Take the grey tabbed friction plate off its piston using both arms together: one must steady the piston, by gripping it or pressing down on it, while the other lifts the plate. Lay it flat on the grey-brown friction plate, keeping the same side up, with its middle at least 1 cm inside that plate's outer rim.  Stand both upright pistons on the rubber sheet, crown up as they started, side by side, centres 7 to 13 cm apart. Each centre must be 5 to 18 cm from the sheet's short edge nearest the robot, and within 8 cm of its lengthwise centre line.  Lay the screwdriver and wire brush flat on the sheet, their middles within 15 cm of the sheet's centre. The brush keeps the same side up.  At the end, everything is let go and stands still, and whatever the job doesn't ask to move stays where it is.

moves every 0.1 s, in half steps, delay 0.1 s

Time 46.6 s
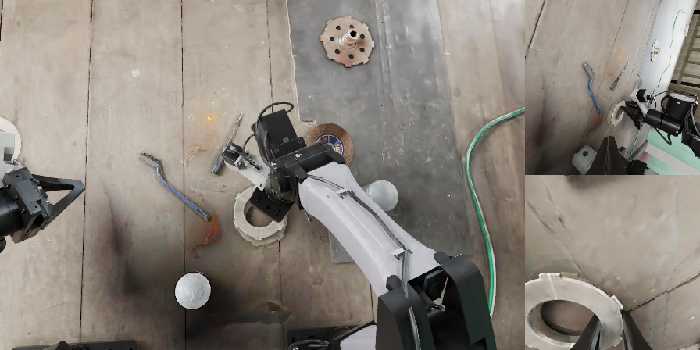C576 R533688275497600501557501582021 L456653274566559547548419534000

R509510492495504493500 L438450579506462498500
R512510488494504492500 L439450576506462498500
R513510486492504492500 L454454559507472497500
R514510483492504491500 L459456552507476497500
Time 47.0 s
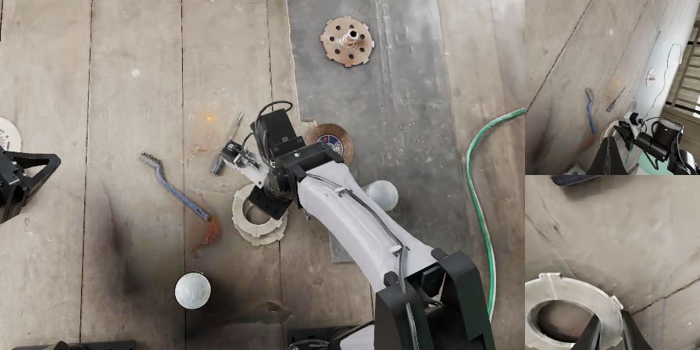C576 R533689276497600503557500582021 L448651281557560556543420542000

R514510483492504491500 L462456549507478497500
R514510483492504491500 L464456548508480499500
R514508483492504491500 L468454547508482499500
R514508483492504491500 L472456540508484499500
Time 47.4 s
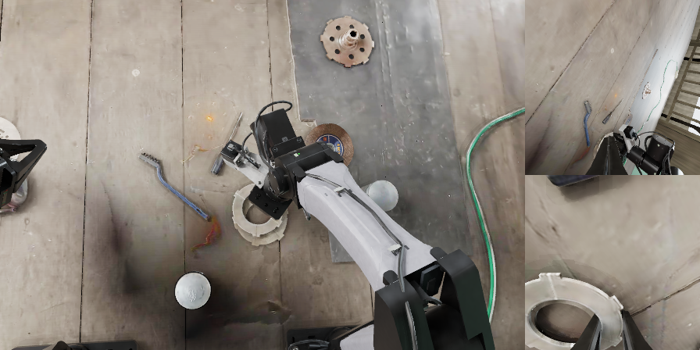C576 R533689276497600503557500582021 L443650287550561561538421548000

R514508483492504491500 L475458537510488498500
R514508483492504491500 L477460534511488500500
R514508481492504491500 L477460534511490500500
R514508481492504492500 L478458535511490500500
